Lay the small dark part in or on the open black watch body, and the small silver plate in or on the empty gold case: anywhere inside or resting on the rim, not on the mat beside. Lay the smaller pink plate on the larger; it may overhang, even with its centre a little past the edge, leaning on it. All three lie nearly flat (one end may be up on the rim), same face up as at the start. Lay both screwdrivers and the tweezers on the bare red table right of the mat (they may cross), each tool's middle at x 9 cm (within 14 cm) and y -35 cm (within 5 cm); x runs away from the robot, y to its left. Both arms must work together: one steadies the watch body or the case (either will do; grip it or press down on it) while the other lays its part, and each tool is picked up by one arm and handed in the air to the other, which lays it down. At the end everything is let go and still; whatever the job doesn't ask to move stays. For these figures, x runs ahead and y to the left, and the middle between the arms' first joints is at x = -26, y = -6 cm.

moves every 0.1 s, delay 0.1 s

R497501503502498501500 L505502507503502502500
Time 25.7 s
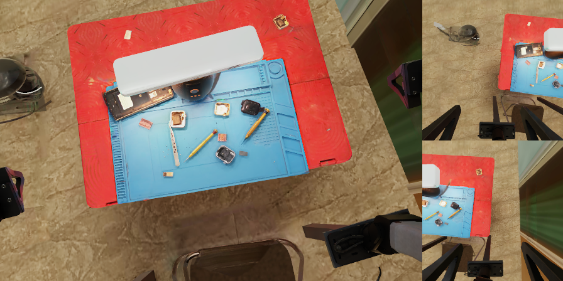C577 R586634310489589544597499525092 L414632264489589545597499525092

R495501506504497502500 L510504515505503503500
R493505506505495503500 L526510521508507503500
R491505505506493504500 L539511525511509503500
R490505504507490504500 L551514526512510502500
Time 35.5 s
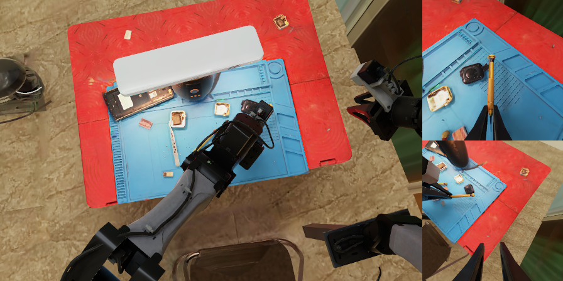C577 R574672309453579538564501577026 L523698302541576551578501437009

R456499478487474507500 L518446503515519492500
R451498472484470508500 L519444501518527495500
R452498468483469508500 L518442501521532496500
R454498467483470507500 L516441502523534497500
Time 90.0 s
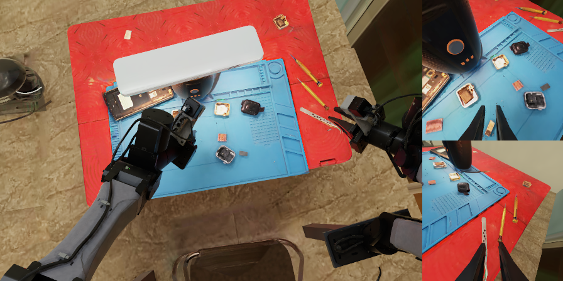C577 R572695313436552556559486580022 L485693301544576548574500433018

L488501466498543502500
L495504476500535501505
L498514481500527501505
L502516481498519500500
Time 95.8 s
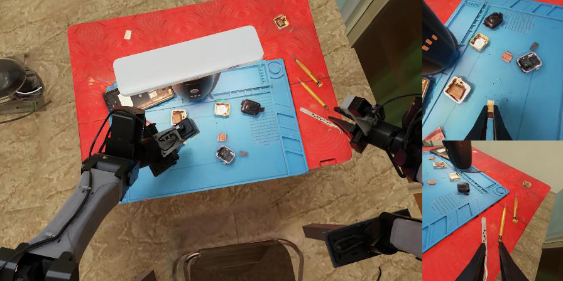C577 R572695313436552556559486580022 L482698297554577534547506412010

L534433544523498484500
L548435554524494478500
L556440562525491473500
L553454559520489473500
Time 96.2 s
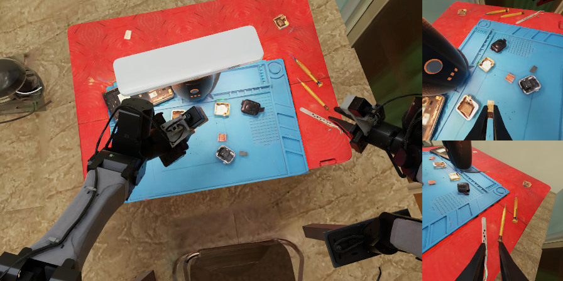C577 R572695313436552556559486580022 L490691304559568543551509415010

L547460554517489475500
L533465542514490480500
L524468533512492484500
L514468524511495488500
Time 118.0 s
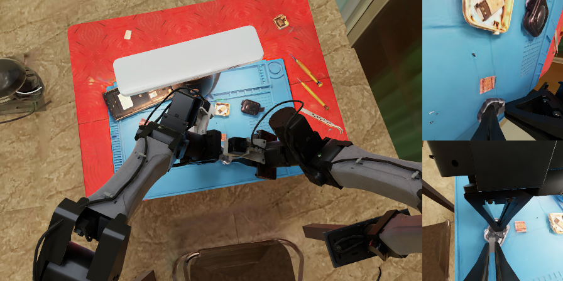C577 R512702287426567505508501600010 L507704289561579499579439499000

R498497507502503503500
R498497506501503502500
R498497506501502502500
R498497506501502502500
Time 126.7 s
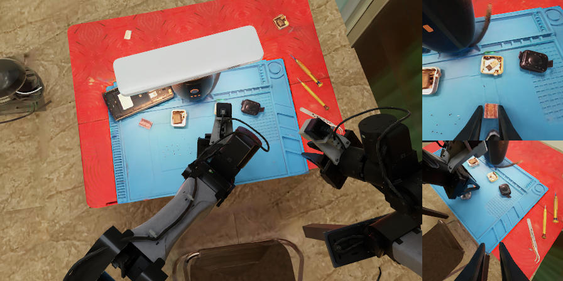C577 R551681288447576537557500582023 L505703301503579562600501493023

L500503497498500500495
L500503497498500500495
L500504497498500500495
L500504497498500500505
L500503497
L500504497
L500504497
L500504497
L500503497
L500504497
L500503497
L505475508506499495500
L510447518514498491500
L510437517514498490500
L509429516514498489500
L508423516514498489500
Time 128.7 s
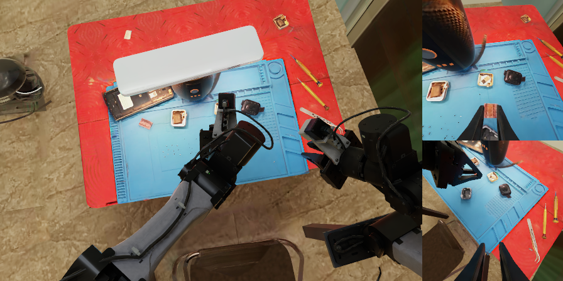C577 R551681288447576537557500582023 L507689304510571569600494492021

L426456517523489496500
L419460518526488498500
L420460518528488498500
L427463517528490499500
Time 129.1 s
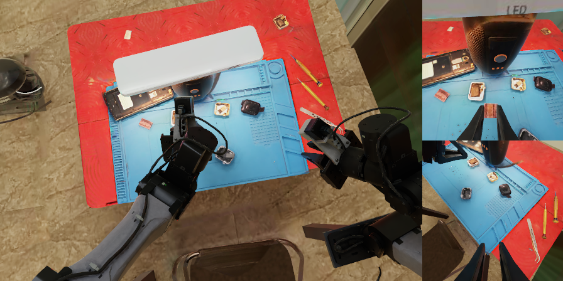C577 R551681288447576537557500582023 L481689305501563577600496502021

L432467517527491500500
L448480512520494502500
L463493506514496503500
L482490505511498501500
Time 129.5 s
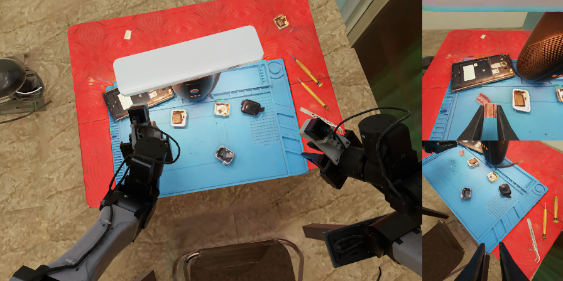C577 R551681288447576537557500582024 L462692306491555583599499511021

L493490505508500500500
L497486506507500499500
L498484506507500499500
L497489503505499499500
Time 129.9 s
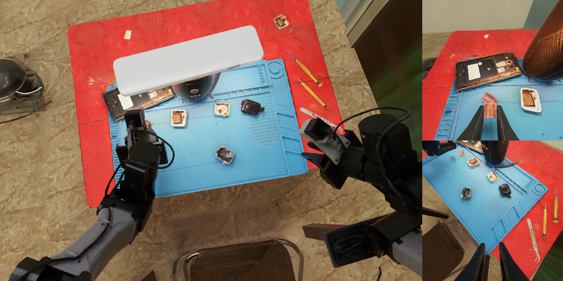C577 R551681288447576537557500582024 L460695305491554584599501510021

L497493501503500499500
L497495500
L497495500502500499500
L496493501503499499500
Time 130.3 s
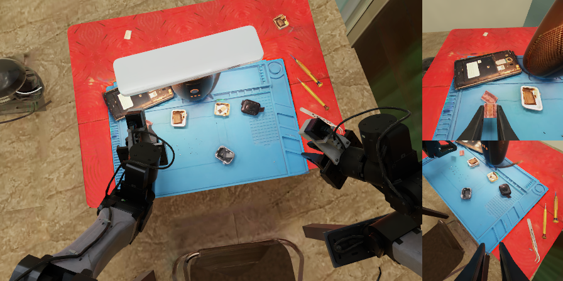C577 R551681288447576537557500582024 L460696305491555583600502510021

L497489503504499499500
L496488503504499499500
L496488503504499499500
L496488503504499499500
L496488503504499499500
L496489503504499499500
L497489503504499499500
L498488503504499499500
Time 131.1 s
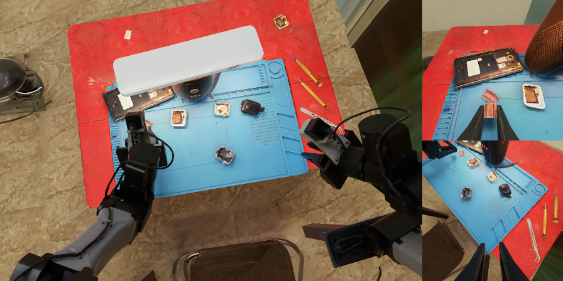C577 R551681288447576537557500582024 L459697304491556582600502510021

L500488503504499499500
L500490503504500499500
L500493502
L500497501
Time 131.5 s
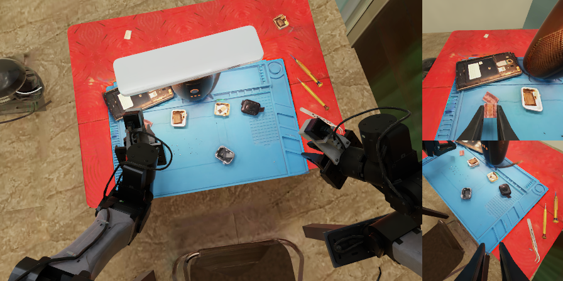C577 R551681288447576537557500582024 L459695305491553584600501510021

hold
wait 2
L497504506500499500500
L495508513
L495514517
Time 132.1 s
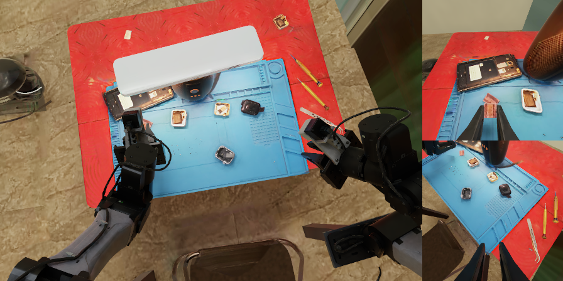C577 R551681288447576537557500582024 L458694305491552585599500511021

L499521519
L505521514
L508517509
L508510507
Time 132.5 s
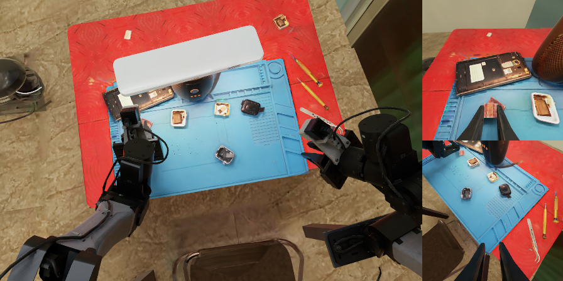C577 R551681288447576537557500582024 L456699308490553584599501512021

L507508506
L505508505
L505509504
L505510503
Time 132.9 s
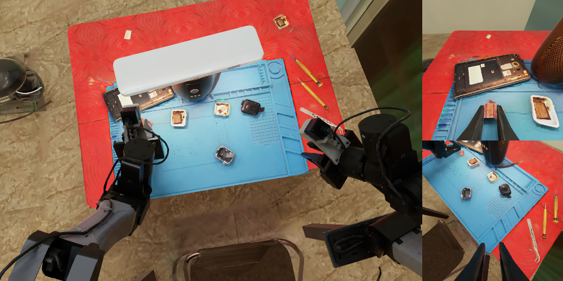C577 R551681288447576537557500582024 L457699309490551585599500512021

L505511503
L505508503
L504502503
L503499503
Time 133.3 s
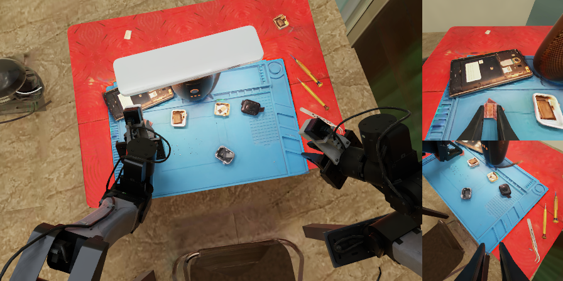C577 R551681288447576537557500582024 L457701309490553584599501511021

hold
hold
hold
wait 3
L500500499500501500514
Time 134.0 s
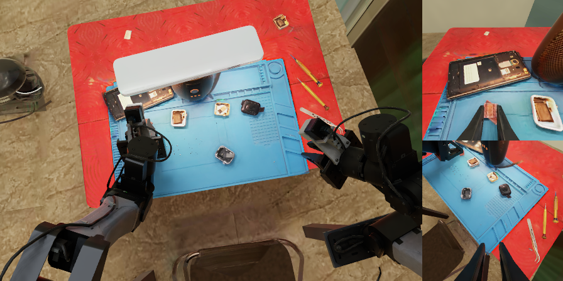C577 R551681288447576537557500582024 L458701310490552585599501511021

L500500499500501500512
L500500499500500500507
hold
hold
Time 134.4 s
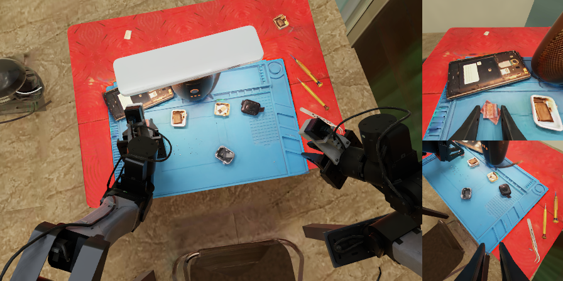C577 R551681288447576537557500582024 L458701310490553585599501511033

hold
L499499499
L499498500
L499492498
L499487497
L500480494
L502473492499501500500
L498466486497503499500
L492466481494504499500
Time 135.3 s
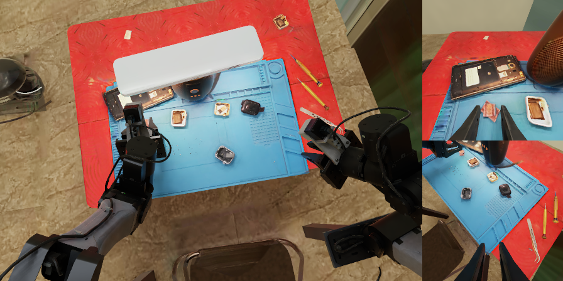C577 R551681288447576537557500582024 L459696309491551585599500510033

L482476470488507499500
L473490460483509500500
L465501447478511501500
L465507437475514501500
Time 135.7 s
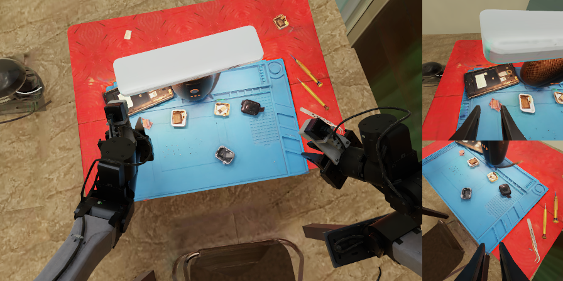C577 R551681288447576537557500582024 L453683304497554584600497506033

L468509436474513501500
L472508439476513502500
L479511449478510503500
L483507460482507504500
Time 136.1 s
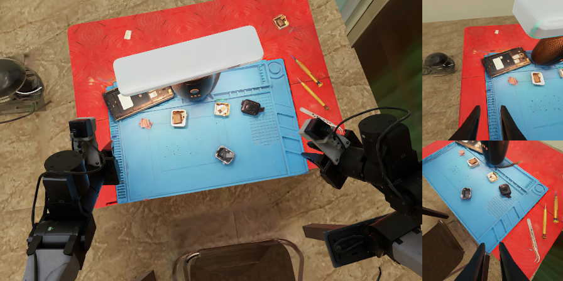C577 R551681288447576537557500582024 L440681290501568574600498500033

L493503474488506503500
L498499483493504501500
L501497489496503500500
L500495492
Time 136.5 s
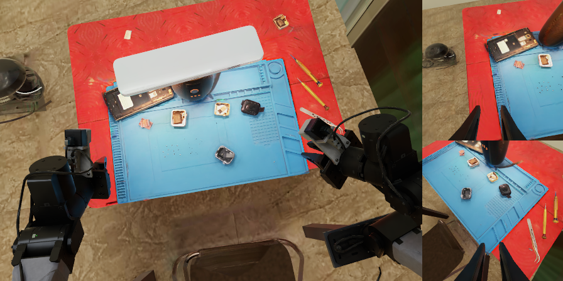C577 R551681288447576537557500582024 L437684283502576565600501496033

L499493494
L499492495
L500493496
L501496497
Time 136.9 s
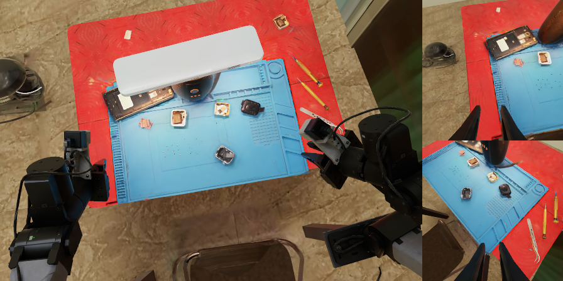C577 R551681288447576537557500582024 L437682282503576565600501495033

L500500498
hold
hold
hold
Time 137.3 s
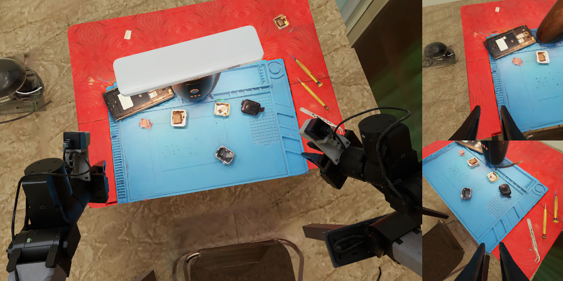C577 R551681288447576537557500582024 L437682281503577564600500494033

hold
hold
hold
hold
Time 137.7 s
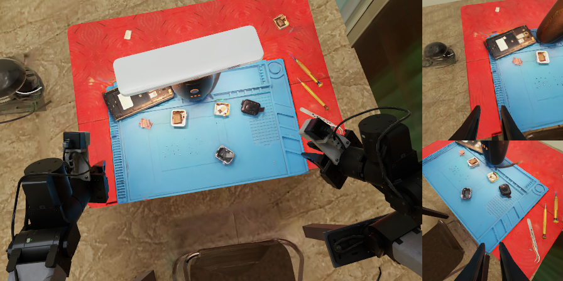C577 R551681288447576537557500582024 L437682281503577564600500494033

hold
hold
hold
hold
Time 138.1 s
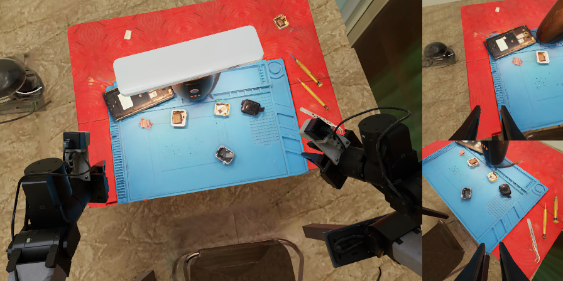C577 R551681288447576537557500582024 L437682281503577564600500494033

hold
hold
hold
hold
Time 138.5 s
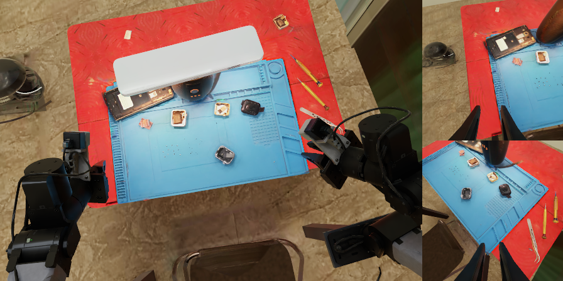C577 R551681288447576537557500582024 L437682281503577564600500494033

done
